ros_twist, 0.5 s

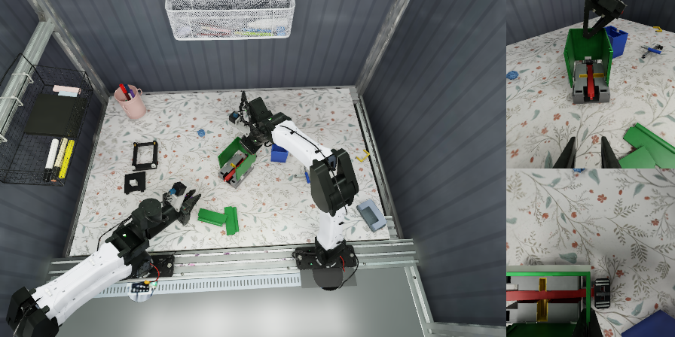R 392 -57 119, 31 37 -88, 76 -65 -1, 3. L 196 119 132, 68 -64 -35, -69 -72 -1, 22. Camera -146 -48 965, 46 -3 -89, -5 -100 0

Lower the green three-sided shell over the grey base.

right_twist: {linear: {x: 0.000, y: 0.001, z: 0.001}, angular: {x: 0.00, y: 0.00, z: 0.00}}
right_gripper: {position: 0.000}
left_twist: {linear: {x: 0.000, y: 0.000, z: 0.000}, angular: {x: 0.00, y: 0.00, z: 0.00}}
left_gripper: {position: 0.022}
